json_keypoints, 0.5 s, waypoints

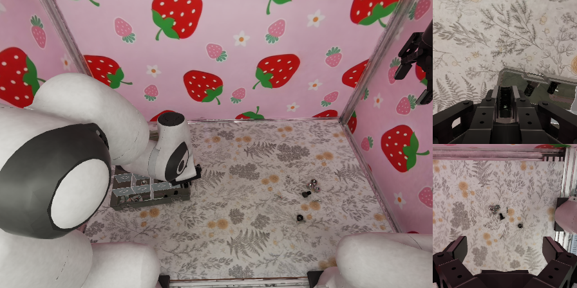R 321 -385 519, 0 0 -100, -100 -1 0, 85. L 343 175 103, 0 1 -100, -31 95 1, 13. Camera -114 53 866, 64 0 -77, -2 -100 -2
{"right": {"points": [321.6, -384.9, 638.9, 373.6, -384.8, 518.7, 268.7, -385.9, 519.0]}, "left": {"points": [343.0, 173.2, 223.4, 338.1, 190.2, 103.5, 348.2, 158.8, 103.2]}}

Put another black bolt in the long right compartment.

{"right": {"points": [321.3, -385.1, 639.0, 373.7, -384.9, 518.9, 268.7, -385.9, 519.1]}, "left": {"points": [344.2, 227.9, 190.3, 342.9, 238.3, 70.3, 345.5, 218.1, 70.2]}}
